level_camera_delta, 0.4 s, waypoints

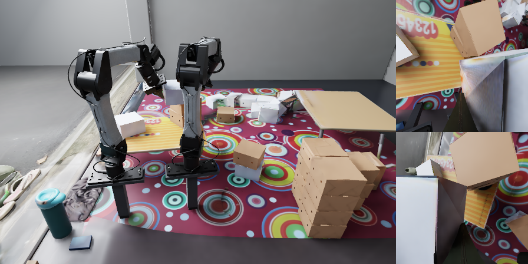R -26 407 1064, -46 87 18, 86 39 33, 0. L -161 408 1035, 33 88 34, 92 -38 10, 0. Camera 822, 0 50 87, 100 0 0

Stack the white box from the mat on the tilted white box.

R423499528499499509500 L463495513501499489500
